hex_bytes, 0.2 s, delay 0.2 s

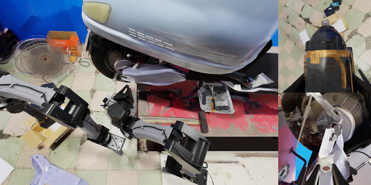R -58 572 359, 18 4 98, -33 -94 10, 22. L -573 551 275, -50 85 16, 75 34 57, 65. Camera 812, 0 86 51, 100 0 0

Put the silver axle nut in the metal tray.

6DF7647D187A7AB8A2FFF7FD7F57FA7F98057FABCE
